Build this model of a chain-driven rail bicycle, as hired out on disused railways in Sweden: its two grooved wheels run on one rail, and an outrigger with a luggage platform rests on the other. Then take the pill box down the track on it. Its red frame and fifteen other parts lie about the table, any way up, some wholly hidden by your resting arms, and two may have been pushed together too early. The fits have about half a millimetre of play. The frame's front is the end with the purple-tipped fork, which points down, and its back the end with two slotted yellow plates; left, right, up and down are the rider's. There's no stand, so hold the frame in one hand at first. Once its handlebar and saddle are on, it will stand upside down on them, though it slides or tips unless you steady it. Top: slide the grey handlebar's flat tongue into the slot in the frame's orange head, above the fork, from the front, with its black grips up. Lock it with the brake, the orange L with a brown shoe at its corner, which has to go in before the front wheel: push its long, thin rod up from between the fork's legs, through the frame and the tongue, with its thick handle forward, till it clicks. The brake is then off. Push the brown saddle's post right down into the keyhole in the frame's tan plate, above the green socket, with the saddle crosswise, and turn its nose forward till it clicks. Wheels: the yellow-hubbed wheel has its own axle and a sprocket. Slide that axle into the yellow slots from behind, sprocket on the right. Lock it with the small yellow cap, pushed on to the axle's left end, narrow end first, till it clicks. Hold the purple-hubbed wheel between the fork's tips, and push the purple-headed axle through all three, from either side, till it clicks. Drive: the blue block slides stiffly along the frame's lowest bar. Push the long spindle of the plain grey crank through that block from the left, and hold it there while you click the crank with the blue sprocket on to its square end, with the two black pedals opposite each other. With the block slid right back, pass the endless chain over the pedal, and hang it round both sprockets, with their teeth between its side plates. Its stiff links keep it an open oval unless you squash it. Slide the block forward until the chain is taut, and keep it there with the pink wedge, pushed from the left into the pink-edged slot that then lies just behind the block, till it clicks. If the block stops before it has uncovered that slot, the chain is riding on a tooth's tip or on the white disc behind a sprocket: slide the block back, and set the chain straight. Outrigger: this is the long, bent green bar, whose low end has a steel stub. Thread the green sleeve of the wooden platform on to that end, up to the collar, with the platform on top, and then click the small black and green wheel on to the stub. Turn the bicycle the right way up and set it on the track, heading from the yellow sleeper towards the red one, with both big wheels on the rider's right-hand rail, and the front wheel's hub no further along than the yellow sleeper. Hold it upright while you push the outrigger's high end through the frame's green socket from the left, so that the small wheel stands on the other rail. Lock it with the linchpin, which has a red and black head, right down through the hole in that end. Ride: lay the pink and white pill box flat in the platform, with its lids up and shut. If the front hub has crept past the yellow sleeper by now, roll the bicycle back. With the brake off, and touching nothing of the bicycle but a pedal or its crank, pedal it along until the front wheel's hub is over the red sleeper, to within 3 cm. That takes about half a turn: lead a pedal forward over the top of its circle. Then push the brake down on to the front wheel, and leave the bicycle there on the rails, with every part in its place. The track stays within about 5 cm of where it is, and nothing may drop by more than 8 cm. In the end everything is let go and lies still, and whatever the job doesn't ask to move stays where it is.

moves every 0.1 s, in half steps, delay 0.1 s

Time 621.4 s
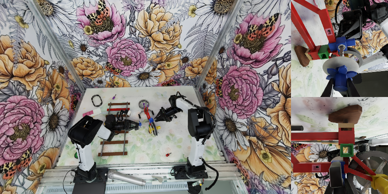C550 R523692354417550476527500404014 L496692344599506509507403477020

hold
hold
hold
hold
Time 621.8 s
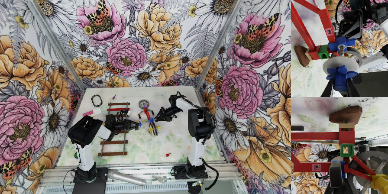C550 R523692354417551477528501404014 L496692344599506509507403477020

hold
R499498498505500503490
R499498498510500506490
R498498501523500509490
R497498503532500512490
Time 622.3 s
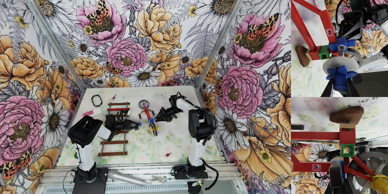C550 R524692353417551478528504404014 L496692344599506509507403478020

R498498507541498514490
R497498511546498517490
R496498516553498519490
R494498516555498521490
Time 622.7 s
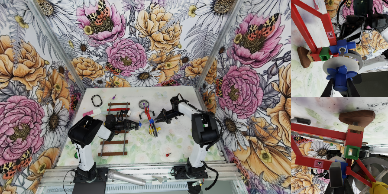C550 R524692352415551487527522406014 L496692344599506509507403478020

R494498516557498520490
R495498520557496520490
R495498520557496520490
R495498520557496520490
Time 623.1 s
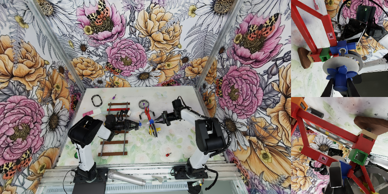C550 R524692352411546500525547415014 L496692344599506509507403478020

R496498517558496518490
R497498519558498518490
R496498517558498518490
R496498517558498518490
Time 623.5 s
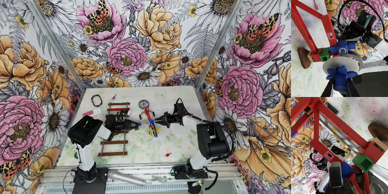C550 R524692352408537510520570431014 L496692344599506509507403478020

R496498517558498516490
R496498517558498516490
R496498517558500516490
R496498517558500516490
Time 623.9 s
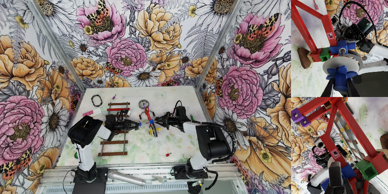C550 R523692352405526518515586452014 L496692344599506509507403478020

R498498517556500516490
R498498515553500515490
R500500515544500511490
R501500512537502509490
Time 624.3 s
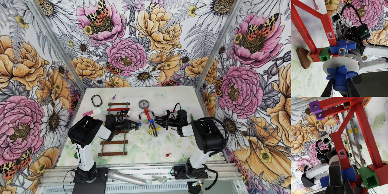C550 R523691353403513521508596475014 L496692344599506509507403478020

R501500512526504506490
R503502512517504504490
R503502512511504501490
R503502512509504502490
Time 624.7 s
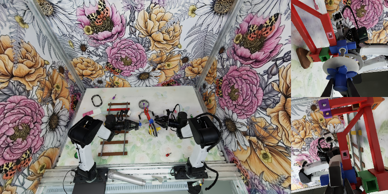C550 R523691353403509522505599484014 L496692344599506509507403478020

R503502510508502500490
R503502510508502500490
R500502508506502500490
R500502508506502500490
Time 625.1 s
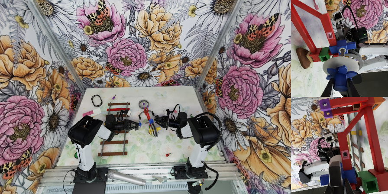C550 R523691353403508522505599486014 L496692344599506509507403478020

R500502508
R502502508
R502502506
R500502506
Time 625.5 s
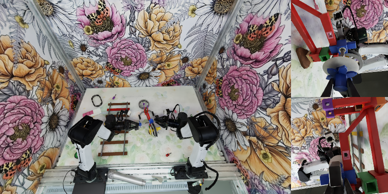C550 R523691353403507522504599488014 L496692344599506509507403478020

R499502504
R500502506
R502502506
R501502504
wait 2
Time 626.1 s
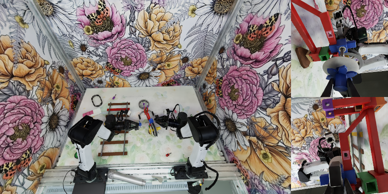C550 R523691354403507522504599488014 L496692344599506509507403478020

hold
L499498498504502501490
L501498496507502502490
L500496494509502502490
L500494494511502501490
L503490497510502499490
L508486500510502499490
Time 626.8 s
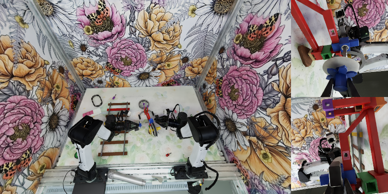C550 R523691354403507522504599488014 L496693343599507508509403478020

L513484503510502499490
L518484506508500498490
L520482511510500497490
L516480514510498497490
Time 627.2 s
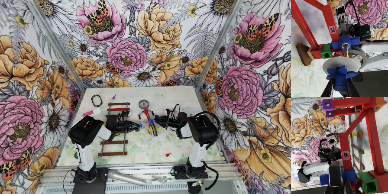C550 R523691354403507522504599488014 L498694342599508507509403477020

L515482517510498497490
L515486517508498498490
L512486513506498498490
L509488512506498498490
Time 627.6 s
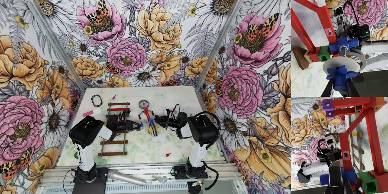C550 R523691354403507522504599488014 L499693343599507507509403475020

L505490511
L505490511
L505490511
L504490509
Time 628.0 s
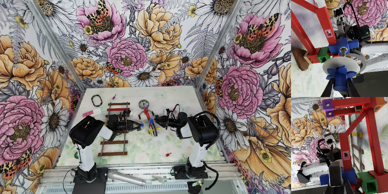C550 R523691354403507522504599488014 L500693343599507508509403475020

L504490509
L502494506
L501496504
hold
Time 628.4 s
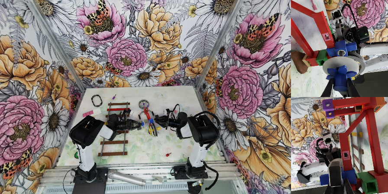C550 R523691354403507522504599488014 L500691344599507508509404474020

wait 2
L502500501
L507500502
L511500503
L516500504
L511504503
